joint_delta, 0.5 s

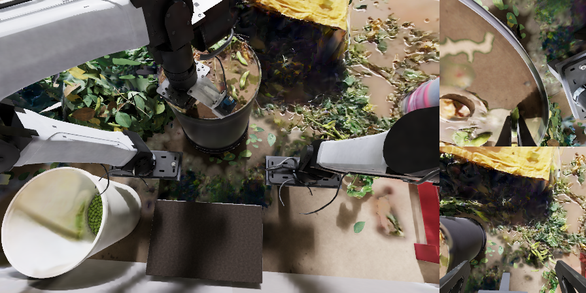R joints -12 78 98 -83 -7 -12, 281 -270 495, 46 2 -89, 2 -100 -2, 95. L joints -47 75 63 -79 -1 72, 137 85 333, 0 2 -100, -87 49 1, 8. Camera -87 -9 745, 27 4 -96, 5 -100 -3

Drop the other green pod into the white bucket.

R500500500500500500501 L500511599414501501499
